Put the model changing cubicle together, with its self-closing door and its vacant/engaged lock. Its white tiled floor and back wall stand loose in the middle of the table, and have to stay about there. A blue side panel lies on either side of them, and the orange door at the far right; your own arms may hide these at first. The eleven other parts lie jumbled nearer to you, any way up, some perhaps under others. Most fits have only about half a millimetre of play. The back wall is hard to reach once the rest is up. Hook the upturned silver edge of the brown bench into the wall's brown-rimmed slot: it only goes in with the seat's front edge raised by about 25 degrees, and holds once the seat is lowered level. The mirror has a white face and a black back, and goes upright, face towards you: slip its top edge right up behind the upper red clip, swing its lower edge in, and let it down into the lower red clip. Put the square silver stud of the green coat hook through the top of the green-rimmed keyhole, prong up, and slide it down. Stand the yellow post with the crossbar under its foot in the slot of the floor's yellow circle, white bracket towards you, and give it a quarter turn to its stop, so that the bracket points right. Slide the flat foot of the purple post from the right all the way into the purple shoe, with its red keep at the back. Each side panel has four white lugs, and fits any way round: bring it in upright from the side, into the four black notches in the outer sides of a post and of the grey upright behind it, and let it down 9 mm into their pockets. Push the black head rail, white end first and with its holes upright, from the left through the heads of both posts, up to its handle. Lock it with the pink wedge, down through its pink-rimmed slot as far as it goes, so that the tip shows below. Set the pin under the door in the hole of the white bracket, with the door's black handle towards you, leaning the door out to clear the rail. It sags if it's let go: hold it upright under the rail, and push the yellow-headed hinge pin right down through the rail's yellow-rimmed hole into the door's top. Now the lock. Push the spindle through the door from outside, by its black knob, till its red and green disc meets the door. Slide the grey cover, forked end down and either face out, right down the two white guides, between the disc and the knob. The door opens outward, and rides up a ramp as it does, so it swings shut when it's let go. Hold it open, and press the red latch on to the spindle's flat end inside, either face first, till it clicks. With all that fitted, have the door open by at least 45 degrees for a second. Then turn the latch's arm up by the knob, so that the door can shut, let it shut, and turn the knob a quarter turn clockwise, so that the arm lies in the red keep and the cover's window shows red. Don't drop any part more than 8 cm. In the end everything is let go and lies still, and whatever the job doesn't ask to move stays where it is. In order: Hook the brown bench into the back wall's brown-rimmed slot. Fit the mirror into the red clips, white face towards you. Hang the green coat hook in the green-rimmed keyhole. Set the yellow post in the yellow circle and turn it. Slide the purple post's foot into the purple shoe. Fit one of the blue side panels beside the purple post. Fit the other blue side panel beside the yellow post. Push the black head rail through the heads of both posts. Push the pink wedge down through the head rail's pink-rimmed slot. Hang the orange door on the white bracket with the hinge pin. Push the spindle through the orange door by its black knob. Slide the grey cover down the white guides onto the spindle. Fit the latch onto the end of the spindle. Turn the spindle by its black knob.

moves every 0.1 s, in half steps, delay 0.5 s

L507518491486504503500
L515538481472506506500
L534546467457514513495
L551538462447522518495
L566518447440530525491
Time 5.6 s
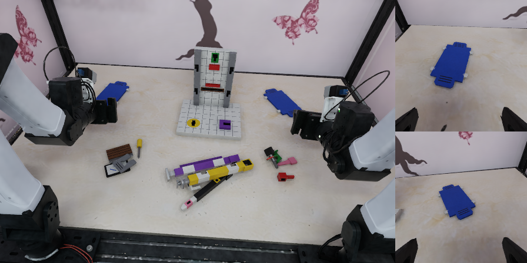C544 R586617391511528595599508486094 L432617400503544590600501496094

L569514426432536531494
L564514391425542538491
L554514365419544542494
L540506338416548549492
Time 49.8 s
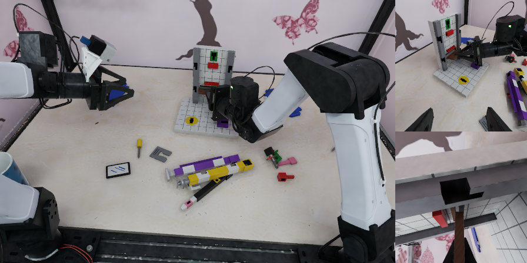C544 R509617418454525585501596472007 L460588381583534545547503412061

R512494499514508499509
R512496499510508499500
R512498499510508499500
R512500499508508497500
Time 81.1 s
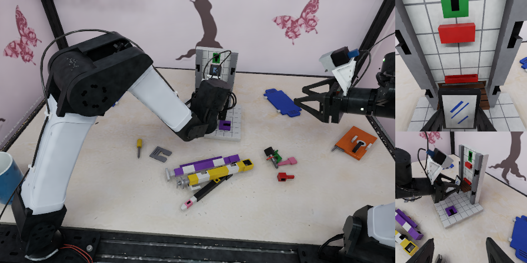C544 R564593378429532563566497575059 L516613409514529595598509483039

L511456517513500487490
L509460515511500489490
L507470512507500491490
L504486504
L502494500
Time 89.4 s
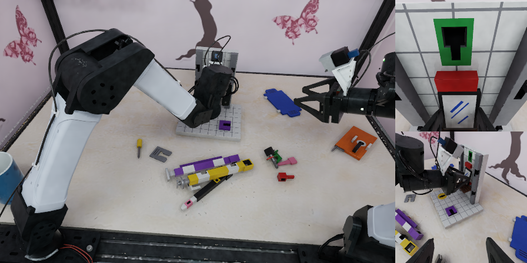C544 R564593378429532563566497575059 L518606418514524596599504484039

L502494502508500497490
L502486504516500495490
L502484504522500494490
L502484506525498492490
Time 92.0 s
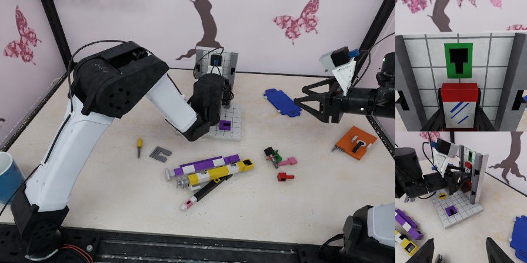C544 R564593378429532563566497575059 L518603419513503599599505487039

L504514502
L504514502
L504514502
L504514502
L504514502
L504514502
L504514502
L504514502
L504512502
L504508500
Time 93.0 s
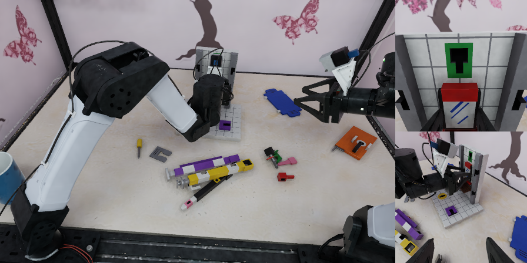C544 R564593378429532563566497575059 L517603419513502599599505487039

L504508500
L504508500
L504512500
L504516500
L504516500
L504516500
L504516500
L504516500
L504514500
L504516500
L504514500
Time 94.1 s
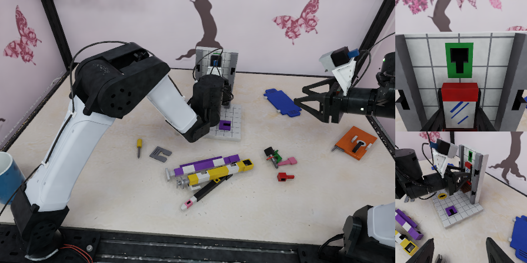C544 R564593378429532563566497575059 L517603419513501599599505487039

L504514500
L504514500
L504514500
L504514500
L504514500
L504514500
L504510500
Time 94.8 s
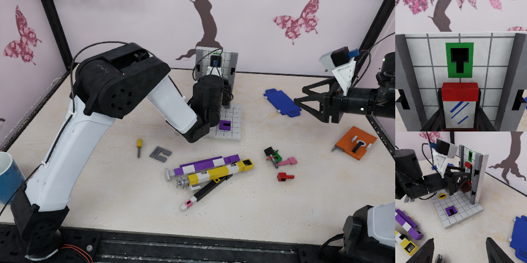C544 R564593378429532563566497575059 L517603419513501599599504487039

L504506500
L504502500
L504498500
hold
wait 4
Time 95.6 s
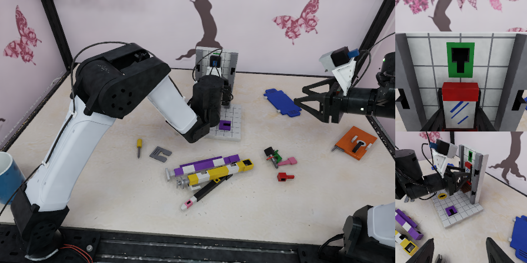C544 R564593378429532563566497575059 L518603419514501599599503486039

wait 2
L500502500
L498498500
L498500500
L496500500
L496500500
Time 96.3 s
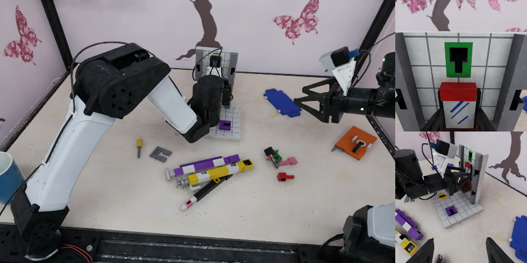C544 R564593378429532563566497575059 L518603419515501599599503485039

L496502500
L496504500
L496506500
L496510500
L496510500
L496510500
L496510500
L496510500
L496508500
L498508500
L498508500
L498508500
L498508500
L496508500
L498508500
L498508500
L498508500
L498508500
L496508500496500502490
L496506500
L496502500
L494502500
L494502500
L494502500
L494504500
hold
L496502498
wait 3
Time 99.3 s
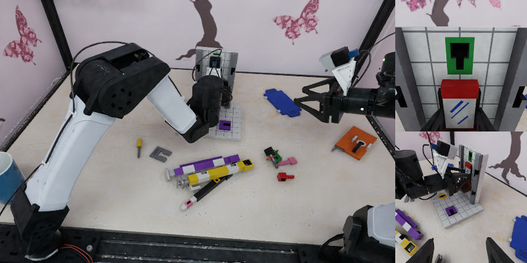C544 R564593378429532563566497575059 L518604419515502599599503485039

hold
hold
hold
hold
hold
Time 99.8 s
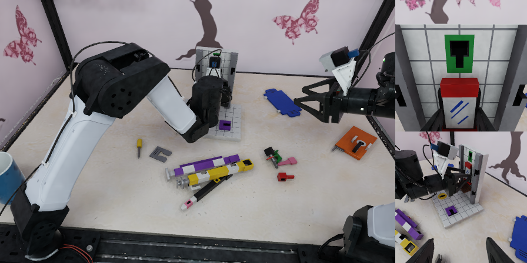C544 R564593378429532563566497575059 L518604419515503599599503485039

hold
L498500498500498500514
L498500500500498500509
L498500500500498500508
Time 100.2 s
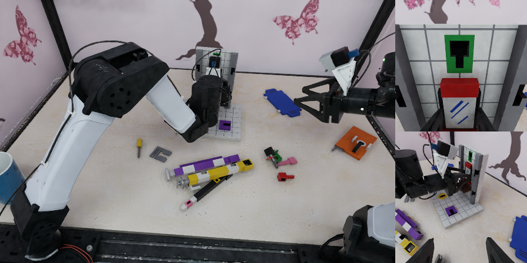C544 R564593378429532563566497575059 L518604419516503599599503484039

L506486502
L506484502504500496500
L506484502
L506484502
L504482494506500494500
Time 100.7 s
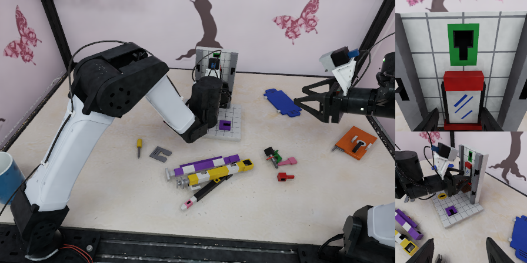C544 R564593378429532563566497575059 L517606419515505599599505485049

L501480486508500493500
L498480468508500493500
L496482452508500493500
L495488440506502496500
L503488438504504496500
L508486453504506496500
L508484473506506494500
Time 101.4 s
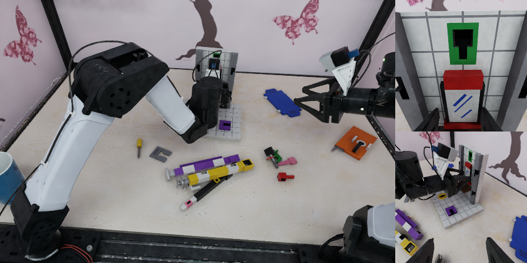C544 R564593378429532563566497575059 L516606418514505599599505486048

L507484489506504494500
L504490494506504496500
L504494494504504496500
L506494494504504496500
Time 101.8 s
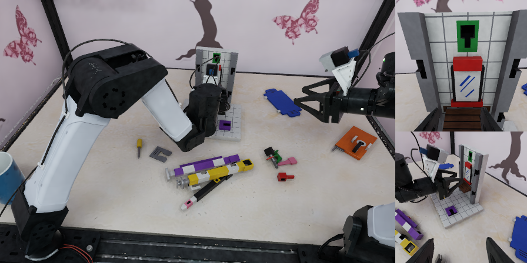C544 R564593378429532563566497575059 L515606411513506599599505487048

L506496494
L506496496
L504498496
L504500498
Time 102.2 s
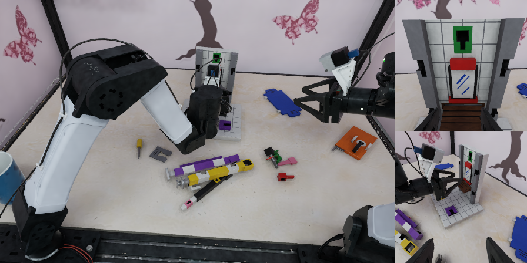C544 R564593378429532563566497575059 L515605409513504599599504486048

hold
hold
L528518494488516503500
L551538486476532504500
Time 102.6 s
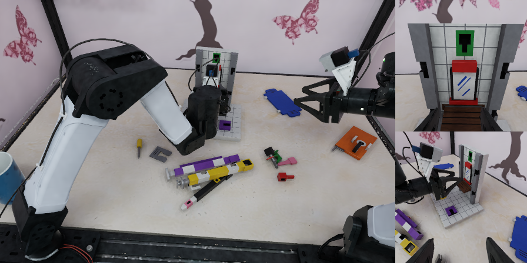C544 R564593378429532563566497575059 L515604408513503599599503486048

L584560465454552504500
L608576445436568503500
L622588416414580499500
L624592396397584496500
L607588381385578493500
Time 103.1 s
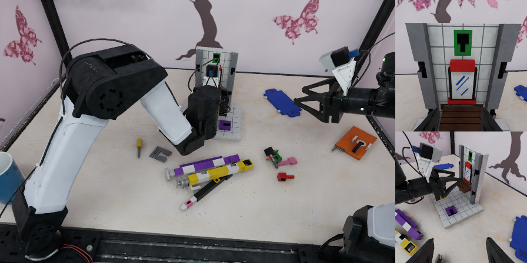C544 R564593378429532563566497575059 L516605408517504599599503483048

L586584369377570493500
L558574363369560496500
L536564365363550499500
L515548380363540499500
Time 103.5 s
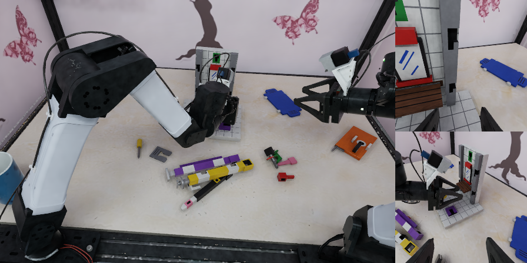C544 R564593378429532563566497575059 L530612401547529584588493453048

L501546390362532503500
L491552406372526506500
L486550419382520509500
L486538443414514509500
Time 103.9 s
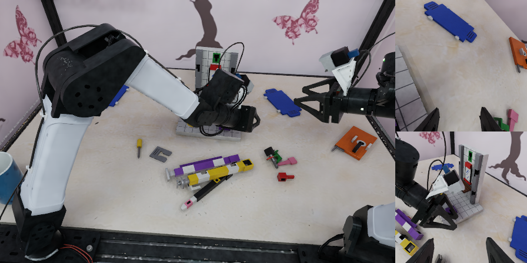C544 R564593378429532563566497575059 L544619386572559537567458438048

L489526467440508507500
L490522479462504507500
L491522487474502506500
L491526491479502508500
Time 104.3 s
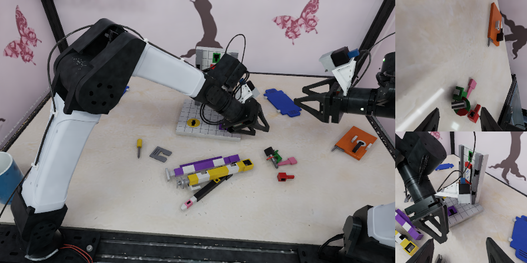C544 R564593378429532563566497575059 L548619377578562491555426461048

L491530493483500507500
L492530495485500507500
L492530495485500509500
L492528497487500507500
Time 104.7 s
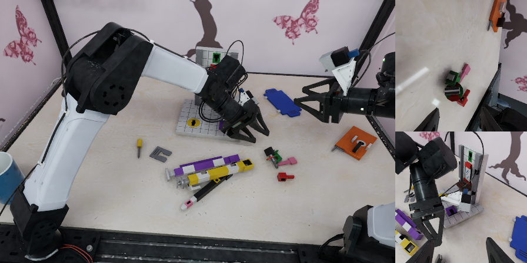C544 R564593378429532563566497575059 L548620373577558473554419478048

L494518496490500505500
L496506496
hold
hold
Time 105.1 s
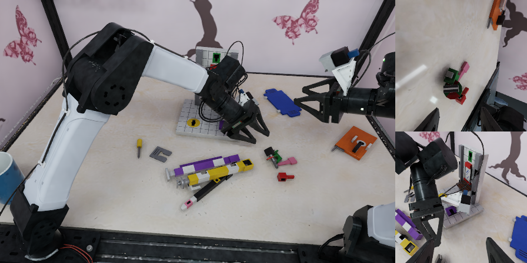C544 R564593378429532563566497575059 L547621373577557471554418481048

hold
hold
hold
hold
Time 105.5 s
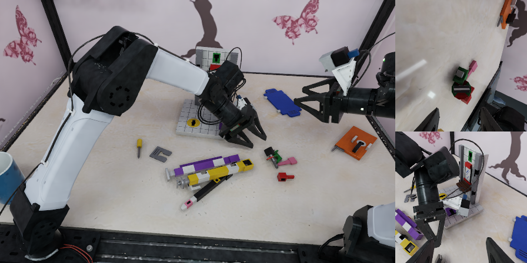C544 R564593378429532563566497575059 L546624372575558468556419485048

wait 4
L510504499502498502493
L520508496502498502493
L533518491502496502490
L543528489502496504493
L543538487
L537540489502498504500
L524532498
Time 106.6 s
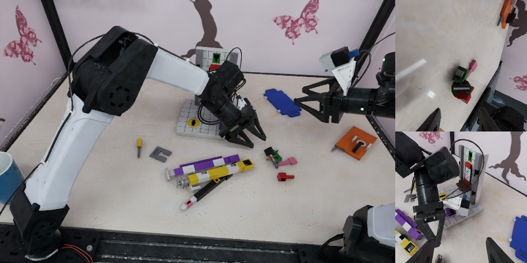C544 R564593378429532563566497575059 L546624372575558468557419486043

L518522503
L511514509506496502500
L509510509506498502500
L507510510506498502500
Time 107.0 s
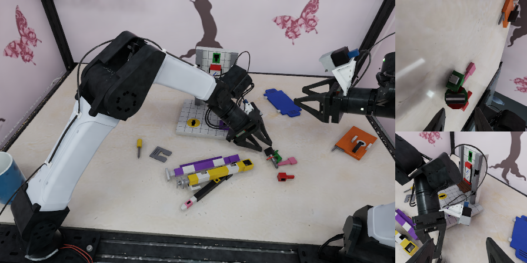C544 R564593378429532563566497575059 L552627369574558467557419486035

L505512508
L502516506
L502516506
L502514506
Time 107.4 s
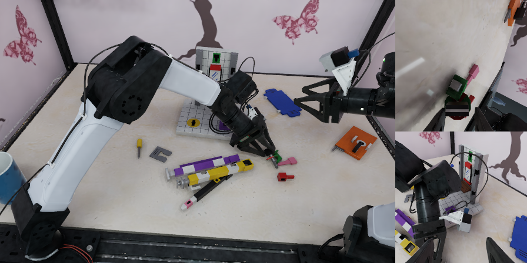C544 R564593378429532563566497575059 L554629368574558466557419487035

L502508504
L502500504
L504496502
L502496502
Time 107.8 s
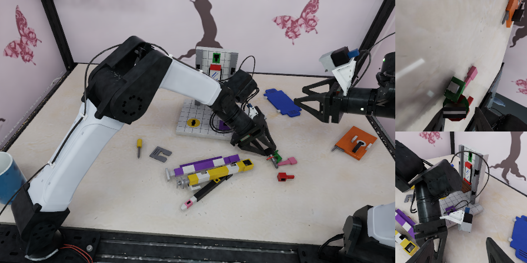C544 R564593378429532563566497575059 L554629368574558467557419486035

L502496500
hold
hold
hold
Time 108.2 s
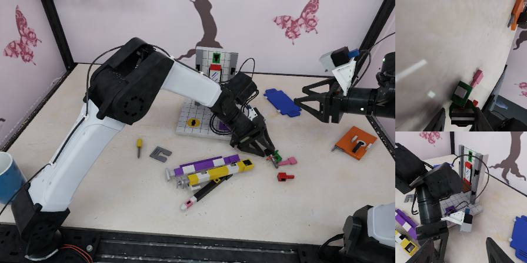C544 R564593378429532563566497575059 L554631369574560469559420486035

L500498498500500498465
L500498498500500498465
L500500498500500500478
L498500496498500500478
L498502496498500500478
L498500496
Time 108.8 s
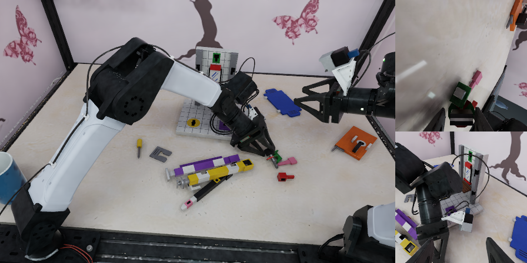C544 R564593378429532563566497575059 L554630370574560469558420486028

L498500496
L498502496
L498502496
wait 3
L496492496496500502490
L492486495496500504490
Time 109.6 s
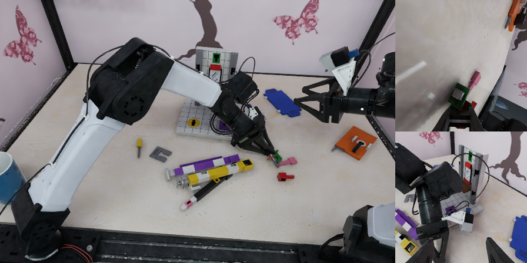C544 R564593378429532563566497575059 L555630370574559469558420485022

L492464495496502504490
L489442493498502506490
L492416495516512499490
L498390498537520489490
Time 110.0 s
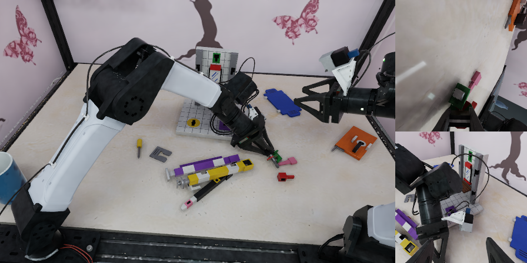C544 R564593378429532563566497575059 L555630370575559469557420485022

L501384490574540474490
L498392478602558466490
L489420463616568467490
L483446459622572470490
L483464463624572472490
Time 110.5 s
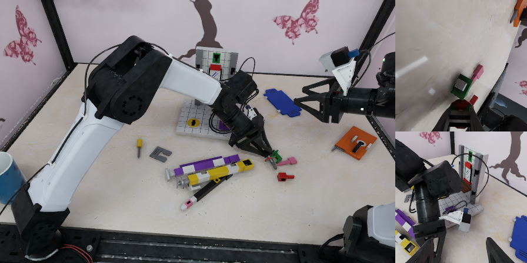C544 R564593378429532563566497575059 L553628368572561467560421485022

L484466469624574472490
L488464473626574470490
L492464477628574470490
L498468476628574470490
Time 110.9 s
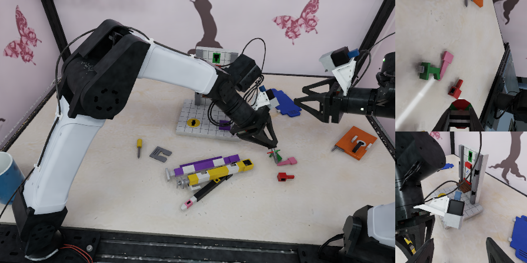C544 R564593378429532563566497575059 L552615361572564472540430441022

L504472478628574472490
L509476481628574474490
L511478481631572476490
L515478483629572476490
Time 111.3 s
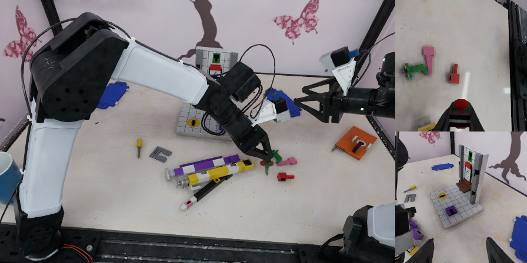C544 R564593378429532563566497575059 L547615350569569480504468405022

L519478481627570476490
L521478484619564479490
L521478484613558479490
L519476488601552480490
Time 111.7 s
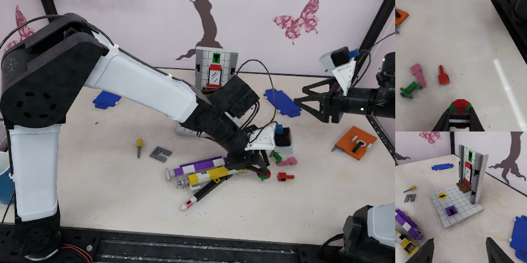C544 R564593378429532563566497575059 L544617340570571490465521409022

L519472490591546481490
L520470494577536482490
L520468494565528483490
L518474501545518484490
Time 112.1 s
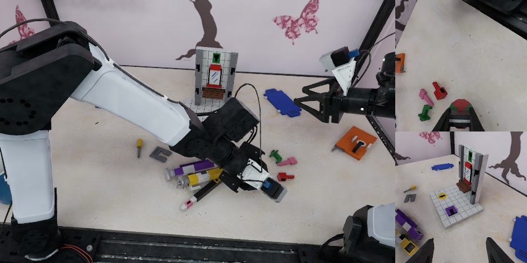C544 R564593378429532563566497575059 L543622331572570499439562451022

L517480507527508486490
L517484513517502487490
L515492513511498487490
L513500515507496491490
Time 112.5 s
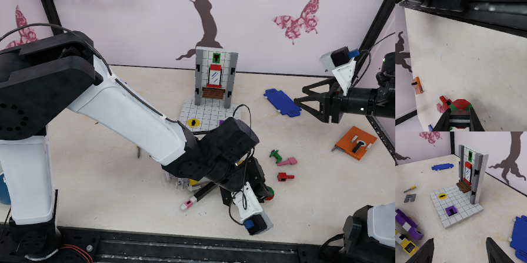C544 R564593378429532563566497575059 L542625326574567505434575494022

L511508515506496494490
L511512515506496496490
L509514513506496496490
L509512513506496496490
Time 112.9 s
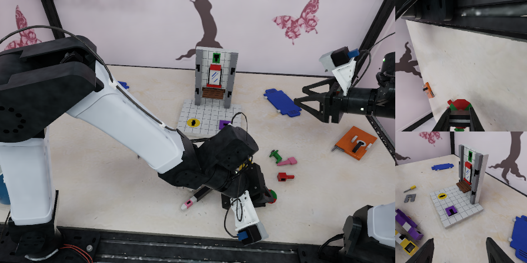C544 R564593378429532563566497575059 L543626324577563507436577508022

L509510513506496496490
L509506513506496496490
L509504513506496496490
L509504513506496496490
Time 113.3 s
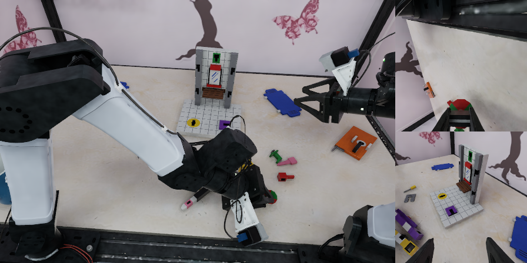C544 R564593378429532563566497575059 L543627325578562508437577508022

L509506513506496496490
L509508511506498496490
L507510512504498498490
L507508512504496498490
